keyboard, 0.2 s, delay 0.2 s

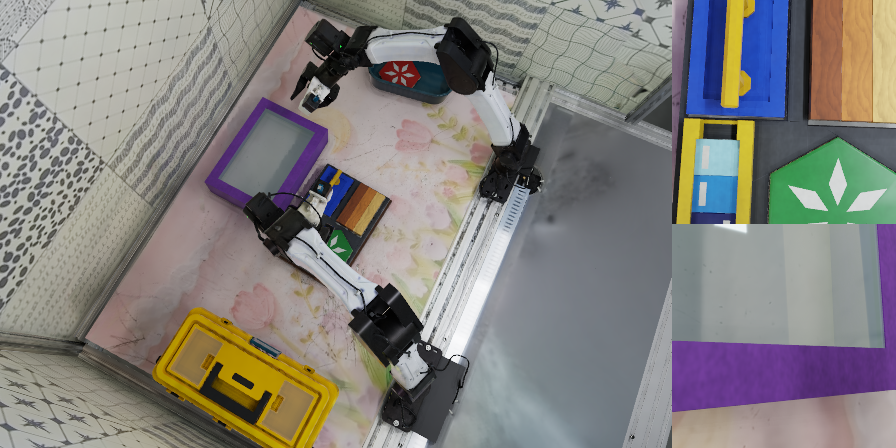R -88 1106 695, -63 73 -25, -75 -51 42, 45. L -48 1045 336, 27 86 44, 87 -2 -50, 57. Camera 1189, 0 95 31, 100 0 0

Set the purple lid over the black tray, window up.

L> a3 f3 w3 i1 x11
